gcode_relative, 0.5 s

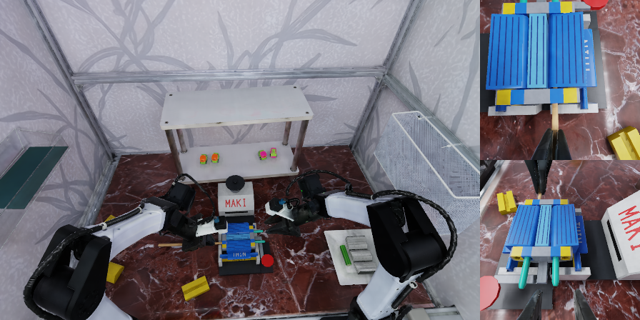R 286 -96 94, 0 84 -55, 100 -1 -2, 27. L 249 95 83, -2 -58 -82, -100 2 1, 5. Camera -116 22 828, 70 -4 -72, -6 -100 0

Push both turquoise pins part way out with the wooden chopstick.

T1 G91 G1 X0.0 Y0.0 Z0.0 A0.0 B0.0 C0.0 S26.4
T2 G91 G1 X42.2 Y40.8 Z-5.9 A-0.2 B0.1 C11.8 S0.0
